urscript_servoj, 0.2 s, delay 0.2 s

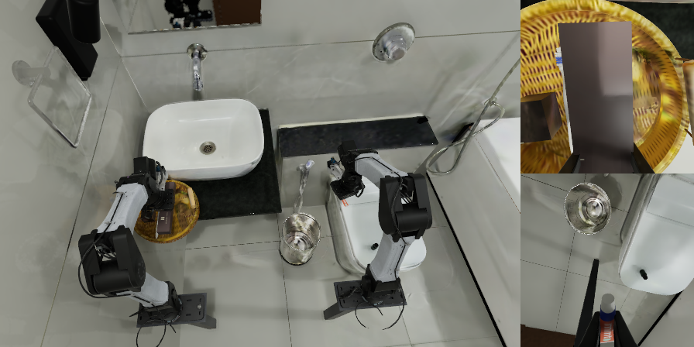R joints 3 108 71 -53 0 -15, 332 -292 36, -1 0 -100, 31 -95 0, 13. L joints 6 92 64 -50 3 6, 321 334 94, 21 -2 -98, -2 -100 2, 37. Camera -116 21 986, 52 -2 -86, -7 -100 -2
servoj([0.0502, 1.8918, 1.2407, -0.9310, 0.0007, -0.2628]) # right
rq_move(220) # right
servoj([0.0984, 1.6001, 1.1091, -0.8764, 0.0447, 0.1093]) # left
rq_move(156) # left

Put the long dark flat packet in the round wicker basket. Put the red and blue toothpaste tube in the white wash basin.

servoj([0.3875, 1.9600, 1.5380, -1.1576, 0.0084, -0.4666]) # right
rq_move(233) # right
servoj([0.1031, 1.6197, 1.0860, -0.7916, 0.0261, 0.0997]) # left
rq_move(169) # left
